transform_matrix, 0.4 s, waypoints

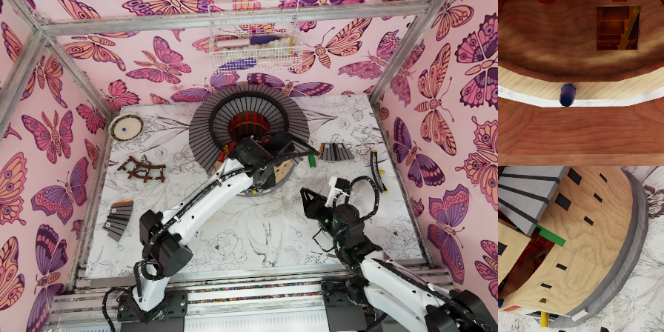R 287 -180 122, 86 38 -35, 3 -71 -70, 19. L 313 -20 176, 25 1 -97, 3 -100 0, 28. Camera 25 7 869, 44 -2 -90, -6 -100 -1
right matrix: 0.511 0.029 0.859 0.287 -0.594 -0.711 0.377 -0.180 0.622 -0.703 -0.346 0.122; gripper: 0.019
left matrix: 0.969 0.026 0.247 0.313 0.025 -1.000 0.006 -0.020 0.247 0.000 -0.969 0.176; gripper: 0.028

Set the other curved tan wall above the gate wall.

right matrix: 0.511 0.030 0.859 0.287 -0.593 -0.712 0.377 -0.180 0.623 -0.702 -0.346 0.122; gripper: 0.020
left matrix: 0.965 0.027 0.261 0.321 0.027 -1.000 0.004 -0.020 0.261 0.003 -0.965 0.173; gripper: 0.000
